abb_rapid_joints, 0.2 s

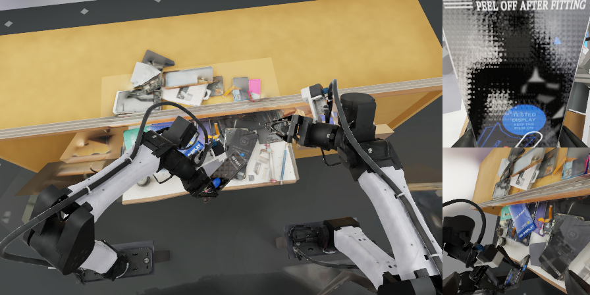R joints 2 61 50 -31 -47 29, 278 -175 240, 48 75 -45, 18 -59 -79, 92. L joints -40 99 66 -50 42 19, 181 18 102, -34 -57 -75, -76 -30 57, 72. Camera 6 -10 873, 35 -2 -94, -11 -99 -2
T_ROB_R: MoveAbsJ [1.9,61.0,49.8,-31.2,-47.4,28.7], vmax, fine, tool0;
T_ROB_R: g_MoveTo 91.8;
T_ROB_L: MoveAbsJ [-39.5,99.1,66.2,-50.2,41.6,19.2], vmax, fine, tool0;
T_ROB_L: g_MoveTo 71.5;

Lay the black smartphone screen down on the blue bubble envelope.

T_ROB_R: MoveAbsJ [9.1,59.3,36.4,-6.4,-52.8,50.3], vmax, fine, tool0;
T_ROB_L: MoveAbsJ [-33.3,91.7,58.7,-40.6,54.3,7.4], vmax, fine, tool0;
T_ROB_L: g_MoveTo 31.3;
